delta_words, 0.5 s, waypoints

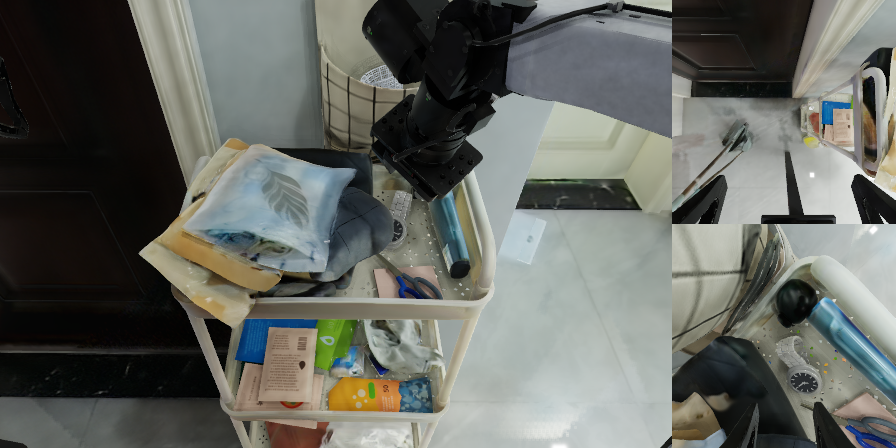R 86 371 426, -7 90 42, 69 35 -63, 42. L -336 249 355, 2 89 46, 100 -2 0, 95. Camera 470, 0 73 69, 100 0 0

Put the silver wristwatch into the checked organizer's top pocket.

R right 6 down 23 away 18 tipnear 8 tipright 6 open 1 L right 0
